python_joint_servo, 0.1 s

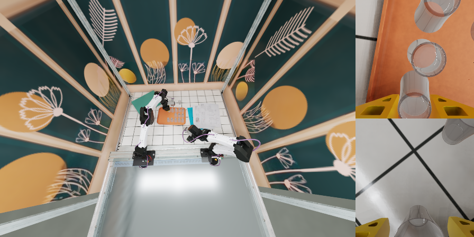R joints 55 61 28 -31 -1 0, 141 -118 46, 26 35 -90, 80 -60 0, 47. L joints -19 143 131 -71 18 61, 466 85 54, 2 -33 -95, -99 -14 3, 25. Camera -167 -11 946, 49 0 -87, -3 -100 -2
right.servo_j([0.962, 1.066, 0.489, -0.537, -0.010, -0.003])
right.gripper.move(0.047)
left.servo_j([-0.339, 2.491, 2.290, -1.234, 0.309, 1.062])
left.gripper.move(0.025)

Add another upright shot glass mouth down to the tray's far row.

right.gripper.move(0.018)
left.servo_j([-0.338, 2.480, 2.278, -1.230, 0.309, 1.062])
left.gripper.move(0.064)
